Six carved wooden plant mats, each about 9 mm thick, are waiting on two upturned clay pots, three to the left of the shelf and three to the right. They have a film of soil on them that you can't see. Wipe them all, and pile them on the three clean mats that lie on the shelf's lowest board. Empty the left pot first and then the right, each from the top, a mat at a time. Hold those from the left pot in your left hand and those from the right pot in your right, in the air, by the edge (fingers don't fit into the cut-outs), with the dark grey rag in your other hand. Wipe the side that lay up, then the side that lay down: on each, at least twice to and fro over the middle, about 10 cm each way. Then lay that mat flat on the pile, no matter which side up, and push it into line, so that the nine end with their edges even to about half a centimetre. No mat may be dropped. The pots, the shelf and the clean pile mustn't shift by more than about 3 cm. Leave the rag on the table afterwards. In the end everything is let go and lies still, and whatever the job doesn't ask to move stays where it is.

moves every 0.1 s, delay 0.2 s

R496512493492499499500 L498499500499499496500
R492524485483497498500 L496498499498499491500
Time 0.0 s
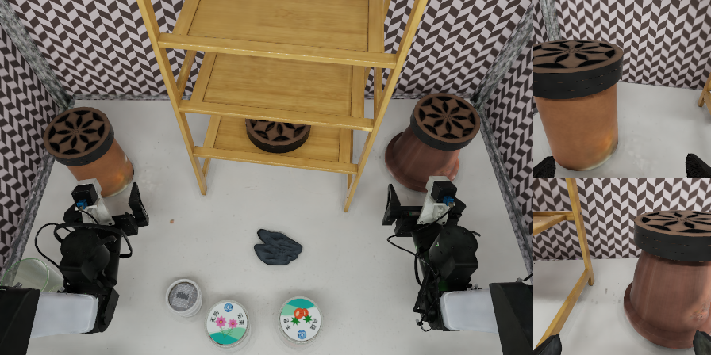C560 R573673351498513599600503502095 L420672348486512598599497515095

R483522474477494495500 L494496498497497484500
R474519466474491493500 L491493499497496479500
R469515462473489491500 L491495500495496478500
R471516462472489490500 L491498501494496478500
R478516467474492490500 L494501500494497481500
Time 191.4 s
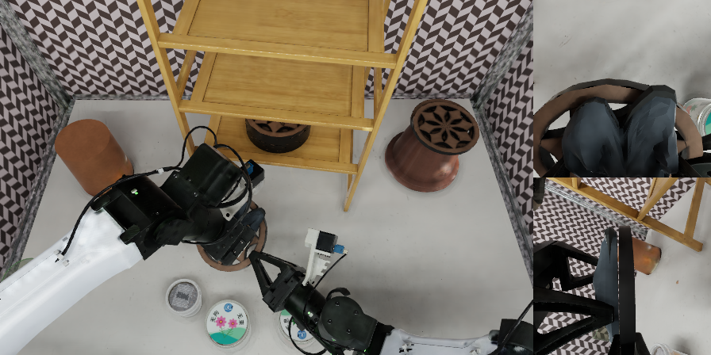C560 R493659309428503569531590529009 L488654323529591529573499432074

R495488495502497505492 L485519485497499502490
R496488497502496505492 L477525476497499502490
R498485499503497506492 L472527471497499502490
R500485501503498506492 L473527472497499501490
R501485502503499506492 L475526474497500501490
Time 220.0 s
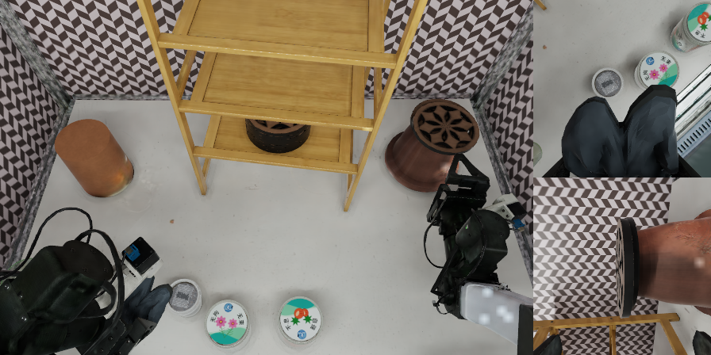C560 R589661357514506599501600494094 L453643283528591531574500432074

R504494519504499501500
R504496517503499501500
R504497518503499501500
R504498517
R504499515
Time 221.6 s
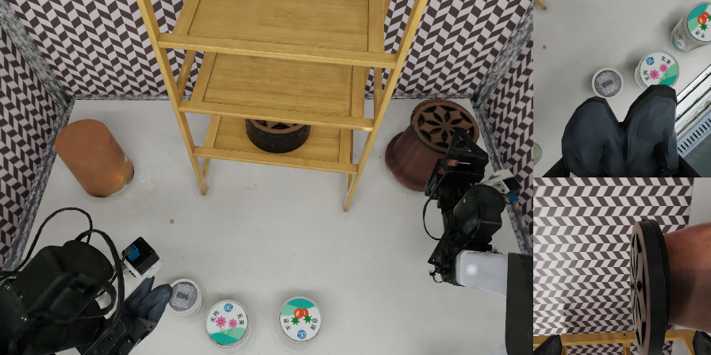C560 R591661367513503599499600497094 L453643283528591531574500432074

R500498501
hold
hold
hold
hold
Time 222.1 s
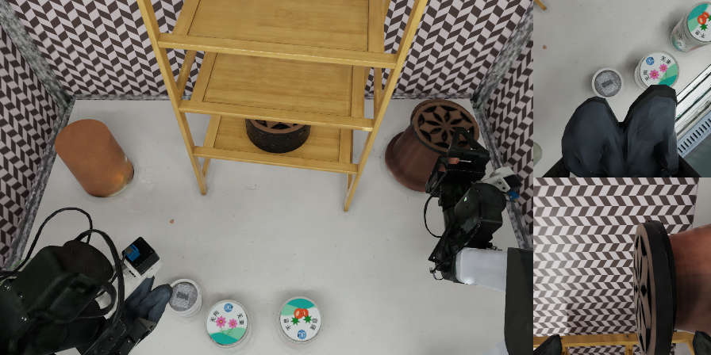C560 R591660368513501599499600499094 L453643283528591531574500432074

R500504501500501500460
R500507501500501500460
R500508501500500500461
R500506501500500499482
R499505501501500499490
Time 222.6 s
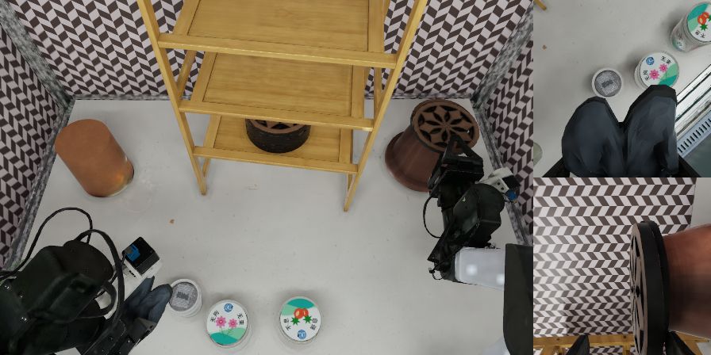C560 R591662369513502599499600498047 L453643283528591531574500432074

R500505501
R500504500
hold
hold
hold
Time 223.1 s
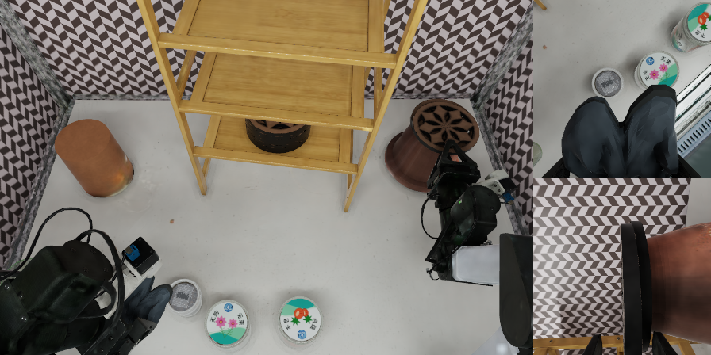C560 R591664369513502599499600498037 L453643283528591531574500432074

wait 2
R500502499
R500502499
R500502499
R499502499
R500502499
R500502499
R500502499
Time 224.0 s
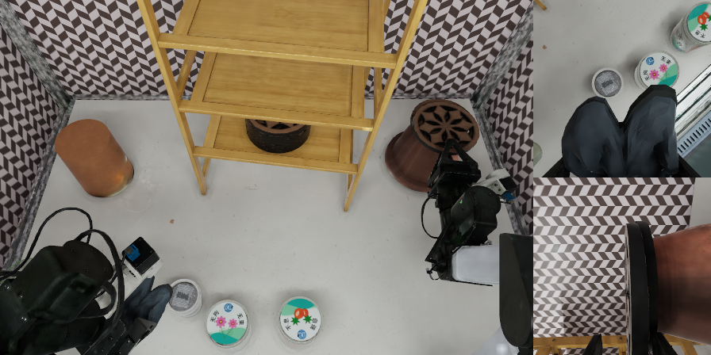C560 R591664369513501599500600499037 L453643283528591531574500432074

R500502499
hold
hold
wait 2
R500501500499500501464
R500502500499500501464
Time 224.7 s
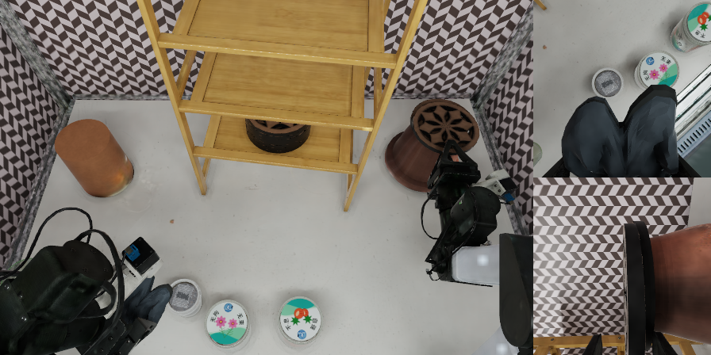C560 R591664369513501599500600499026 L453643283528591531574500432074

R499502500499500501486
R500501500500500500492
R500492501500500500492
R501484501500500500492
R499478491
R497472482
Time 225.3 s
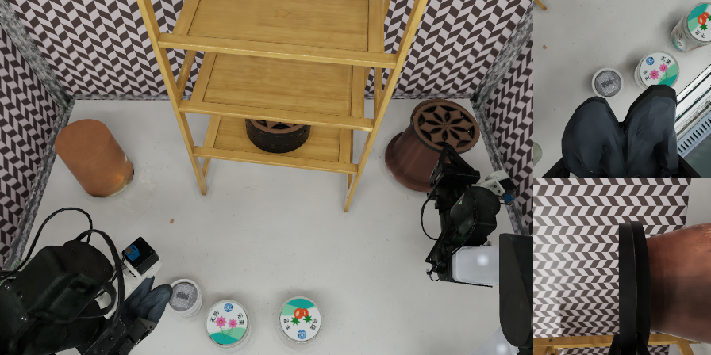C560 R591664369513502599500600498009 L453643283528591531574500432074

R491472471502498499492
R486478464502496498492
R483484461501495498492
R486488473500495498492
R483487474501494498492
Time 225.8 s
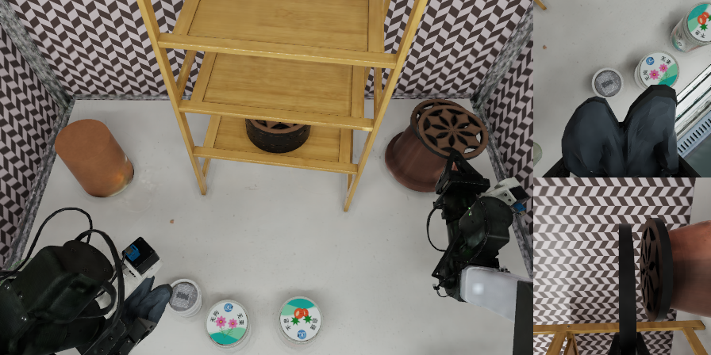C560 R589658357512503599501600497009 L453643283528591531574500432074

R481488471501493498492
R477490462501492497492
R482490473501493498492
R482491474501493497492
R481496471499493497492
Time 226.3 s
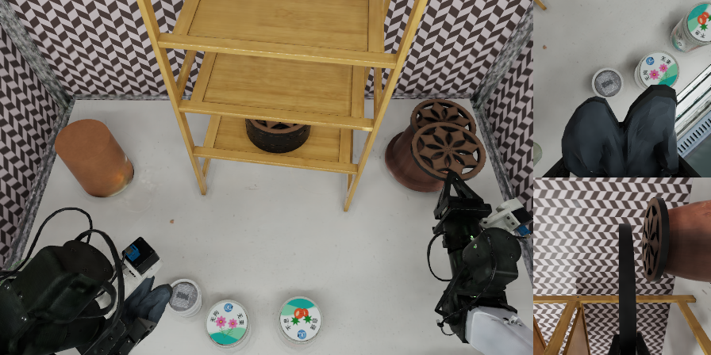C560 R583653344505500600504600500009 L453643283528591531574500432074

R476497462499492497492
R482496472499494497492
R480500475498493497492
R477505474496492497492
R471508468495491496492
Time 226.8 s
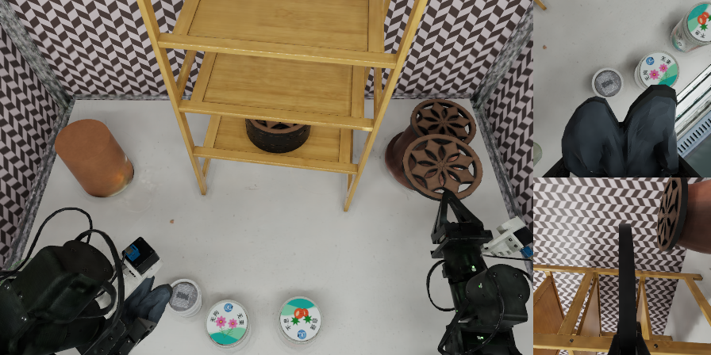C560 R576648332498496600507600505009 L453643283528591531574500432074

R480503475497494497492
R479507479496494496492 L502500502500500501490
R477514480494494495492 L503501504499500502490
R469510475496492494492 L505501506498500502490
R480506481497496495492 L505500506
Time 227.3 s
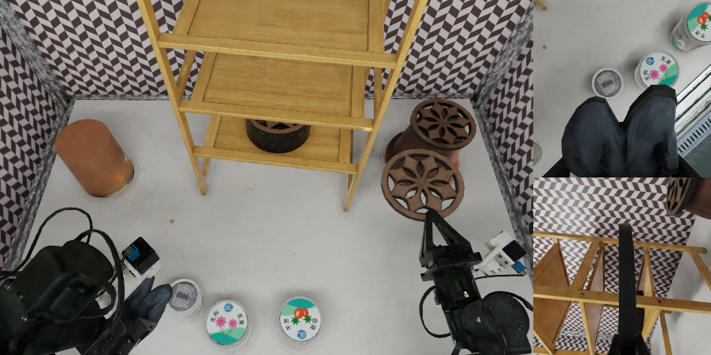C560 R564649322483497599510599505009 L453643284528591530574500432074

R482504486498498495492 L505499507499500501490
R479507488498498494492 L506498508499500501490
R469500484501494495492 L508498510
R481496489503497497492 L507498508
R484496494503499497492 L507498507500501500490
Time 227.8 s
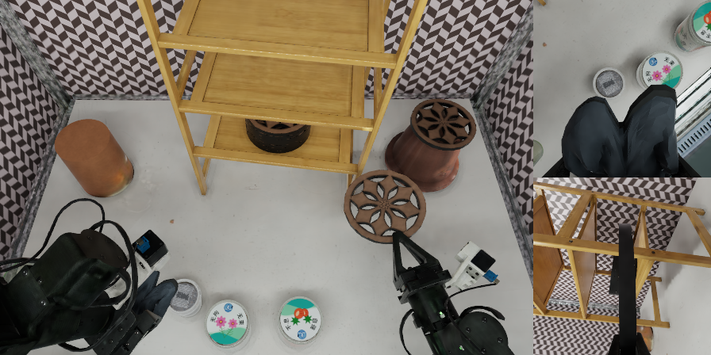C560 R548651314466500594516599506009 L455644286524593528575500433074

R480496497504499497492 L508496508
R466494494505493497492 L509496509
R475489496506495499492 L507496507
R477484499508496502492 L508496507
R472480500509495503492 L509496508
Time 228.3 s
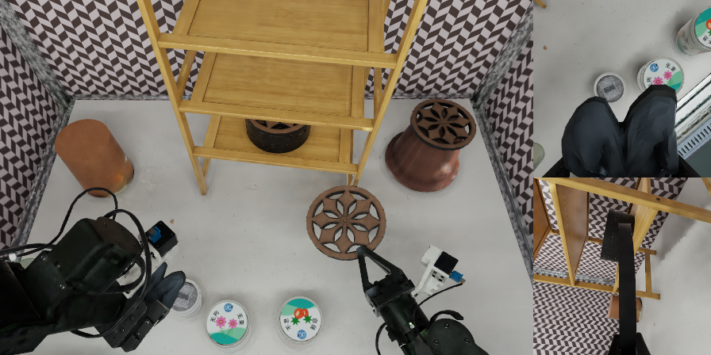C560 R535656310456506590526596506009 L457644289523594527575501434074

R462484498509491502492 L510495510
R471482498508493504492 L508495507
R471475499509493507492 L508495507
R466472499510491508492 L508495507502501498490
R456472499510488507492 L510495509502501498490
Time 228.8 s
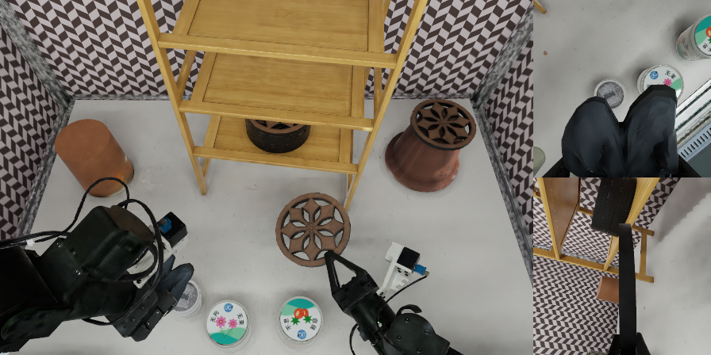C560 R524660310449508585532594510009 L459644291523594527575501434074

R465472499508490507492 L508496507502501498490
R463467498509489508492 L508496507
R462463498510489510492 L507496506
R457471498509488507492 L507496506
R461475497508488506492 L506496505
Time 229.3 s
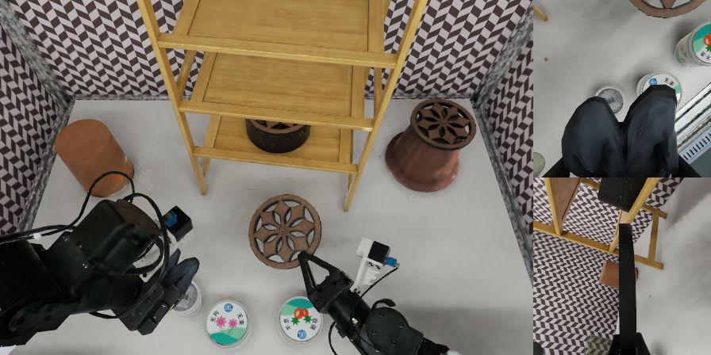C560 R511660311439507579533593518009 L461643293524593528575501434074

R475472497508492508492 L505497504
R478471497507493508492 L505496504502501498490
R479475497506494507492 L505497504
R478478498506494506492 L505496505
R480480498505494506492 L505497504
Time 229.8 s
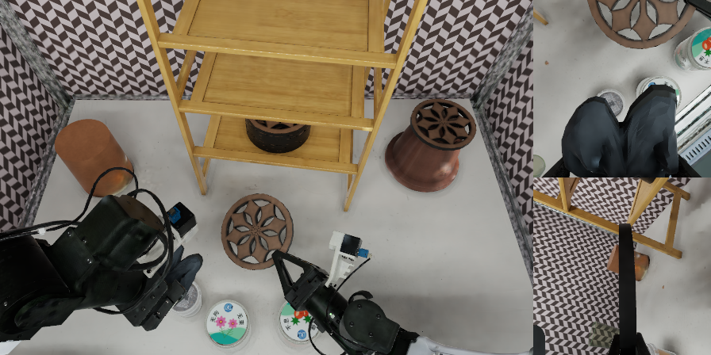C560 R502660310432505573532592524009 L462642294524593528575501434074

R482480498505495506492 L505497504
R483478498505495506492 L505497504
R483478498505495506492 L505497504
R484479498504495505492 L505497504
R486481498504496505492 L504497504
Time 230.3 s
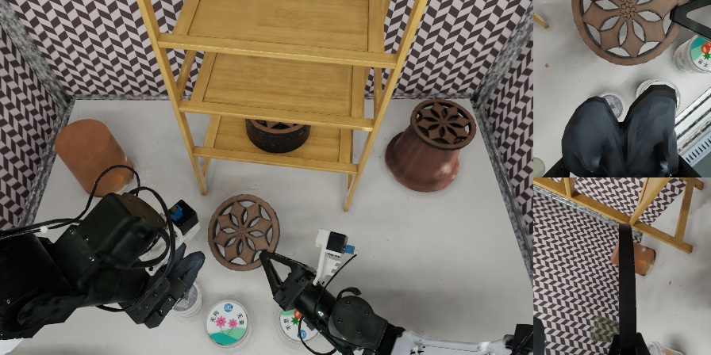C560 R497660310429504570531591527009 L463642295525593529575501434074

R489482498503497505492 L504497503
R491483498503497505492 L503497503
R493483498503498505492 L503497502
R493482499503498505492 L503497502
R493482499503498505492 L503498502
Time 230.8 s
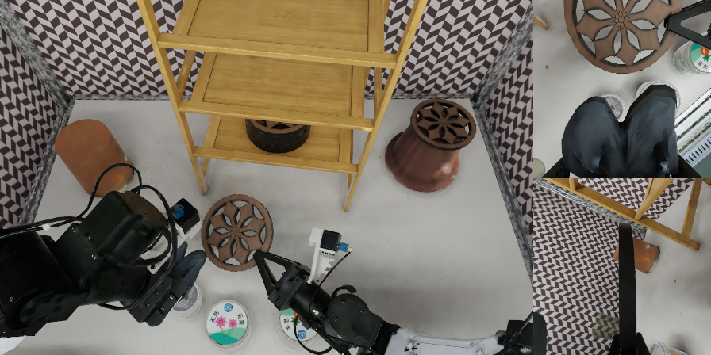C560 R495660310427503568531591528009 L464642296525593529575501434074

R494484499502498505492 L502499501
R497489499502499504492
R499495499
R500498500
hold
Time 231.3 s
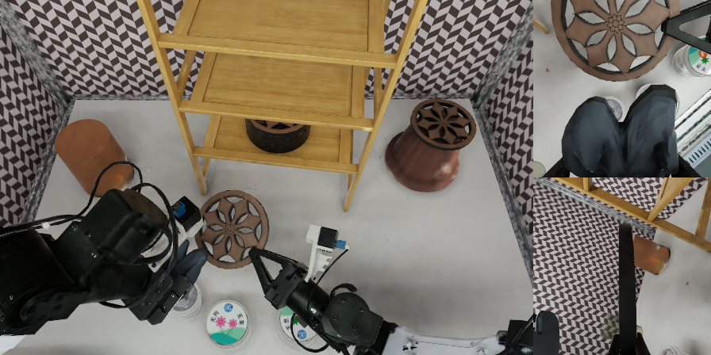C560 R493655310426498567526591532009 L464641296526592529574501433074

R500502500
R500502500
R500502500
R501502501
R501502501
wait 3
L506512507
L512524514499501500490
L515532517498501501490
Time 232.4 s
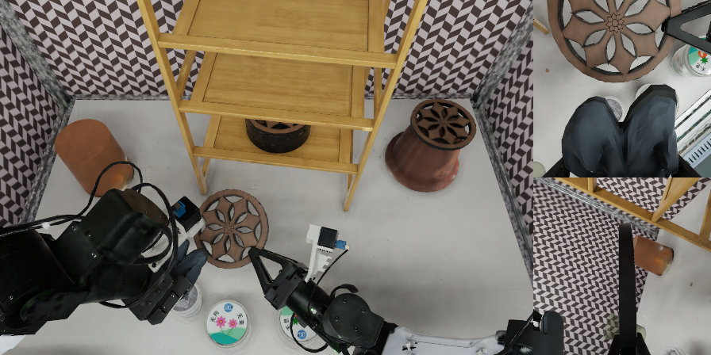C560 R493655310426497567525591532009 L465642297526592530574500433074

L517538520497501501490
L520536521498501500490
L517529518
L516527516
L514526515500501499490
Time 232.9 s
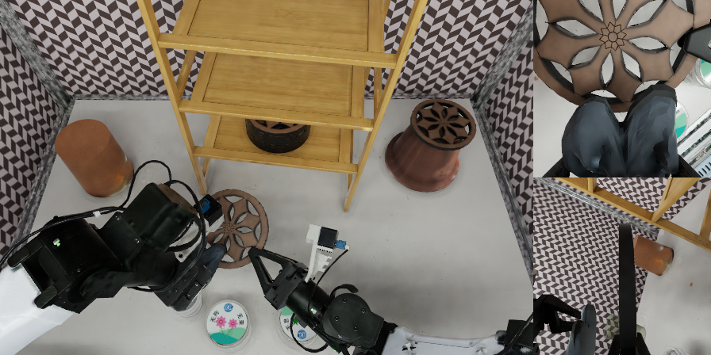C560 R493655310426497567525591532009 L471654303524594526574499433074

L512526514
L511526513
R498500497 L516513518
R495497494 L522502524
R495492493501497503492 L519498522
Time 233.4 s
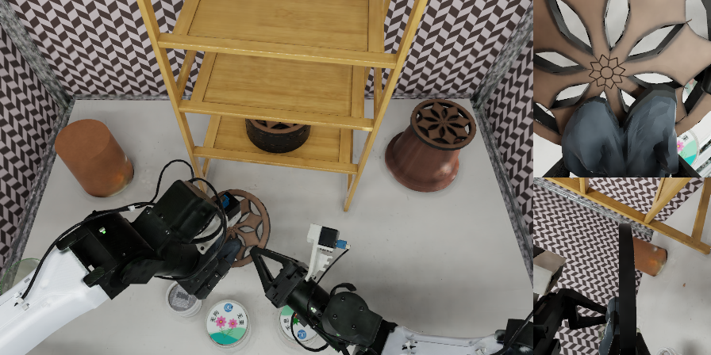C560 R494658311428501569530591529009 L476662308525593526573499432074

R492488490502496505492 L521492525
R491486489503496506492 L520490525
R492486489503497506492 L516493521
R492487490503497505492 L516495521498499502490
R493486492503498506492 L515496520497499504490
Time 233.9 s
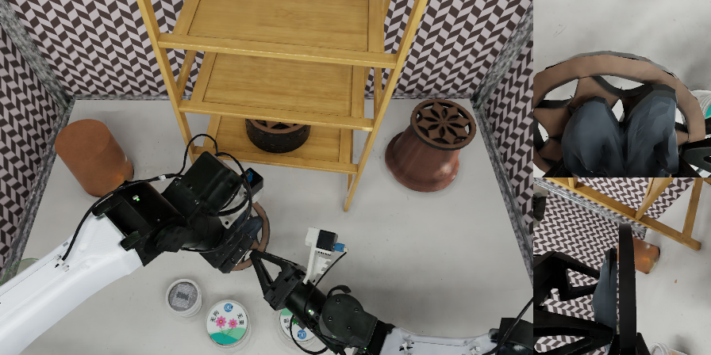C560 R493660309427504569531591528009 L486657320528592528573498432074

R494486493503498506492 L513497517497499504490
R496485495503498506492 L496508498497499503490
R498482498504498506492 L477519477496499504490
R499481499504498506492 L471522470496499504490
R500479500504498506492 L468522468497499504490
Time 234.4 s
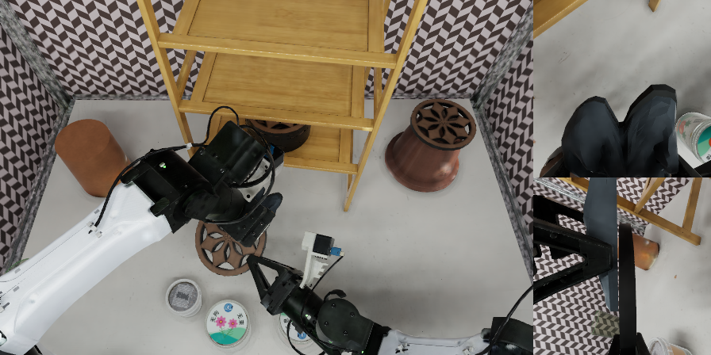C560 R492661308427505568532591527009 L490655324528592528573498432074

R501479502504499506492 L470521469498499503490
R502479502504499506492 L472520472
R503477503504500506492 L471520470
R504477503504500506492 L472520470
R503479503504499506492 L473519471
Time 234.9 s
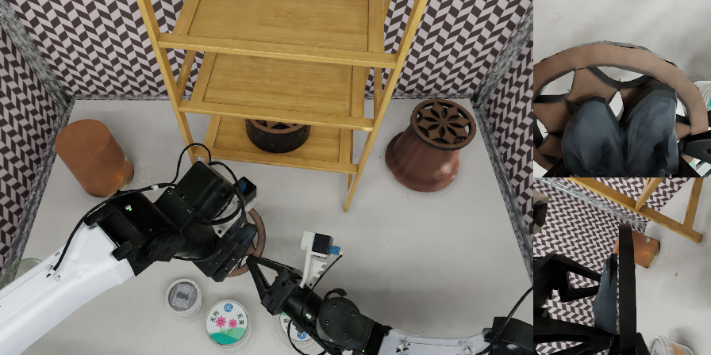C560 R492660309426504567531591528009 L478662311527593526573498432074

R501481500504499505492 L491509491
R499484498503499505492 L509499511
R498485497503499504492 L518494520
R496485495503499505492 L522490525
R495485493503498505492 L521490525
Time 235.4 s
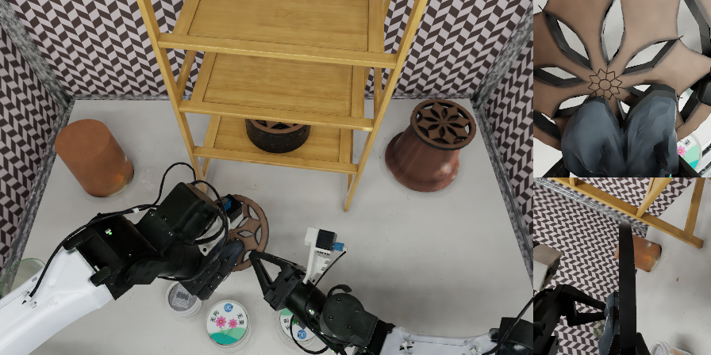C560 R493660310427504568531591528009 L478662311527593526573498432074

R494486492503498505492 L519491522
R493486492503498505492 L519493522498499502490
R493487492504498505492 L518494522497499503490
R493487492504498505492 L516495521497499504490
R495485495504498505492 L499506502497499504490
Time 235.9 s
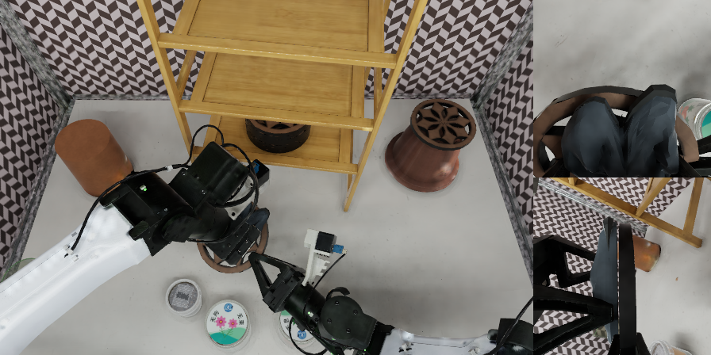C560 R492660309427504568531591528009 L489655322528592527573498432074

R498482498504498506492 L480516481497499504490
R499481499504498506492 L472521472497499504490
R500479500504498506492 L468522467497499504490
R501479502504499506492 L470521469498499503490
R502479502504499506492 L473520472
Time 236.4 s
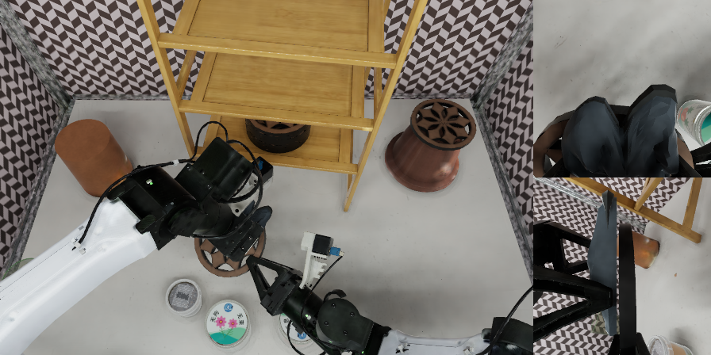C560 R492661308426505567531591528009 L486657319527593526573498432074

R503478503504500506492 L472520470
R504478503504500506492 L472520470
R503479503504500506492 L473519471
R502480502521499490492 L478505477
R501482501537500475492 L484492484500499502490
